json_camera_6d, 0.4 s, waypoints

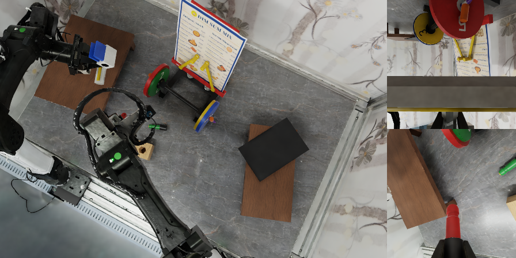R -219 -15 824, -20 -35 92, 55 74 40, 20. L -263 -199 828, 94 16 30, 10 -98 20, 14. Camera 1022, -1 -18 -98
{"right": {"position": [-0.219, -0.015, 0.824], "rotation": [0.812, -0.582, -0.041, 0.547, 0.736, 0.399], "gripper": 0.020}, "left": {"position": [-0.263, -0.199, 0.828], "rotation": [-0.327, 0.156, 0.932, 0.100, -0.975, 0.198], "gripper": 0.014}}

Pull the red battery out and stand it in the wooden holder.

{"right": {"position": [-0.199, 0.029, 0.847], "rotation": [0.843, -0.481, 0.240, 0.469, 0.876, 0.108], "gripper": 0.000}, "left": {"position": [-0.264, -0.199, 0.828], "rotation": [-0.331, 0.158, 0.930, 0.099, -0.975, 0.200], "gripper": 0.000}}
